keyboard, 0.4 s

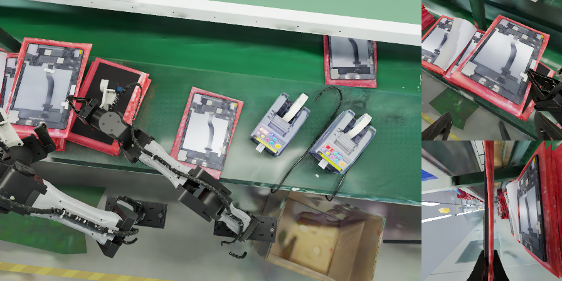R -394 956 276, -85 2 52, -5 99 -12, 9. L -451 835 155, -27 71 65, 92 0 39, 93. Camera 1219, 0 99 17, 100 0 0

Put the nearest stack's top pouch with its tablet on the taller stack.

R> a35 r2 s5 q3 l1 x9
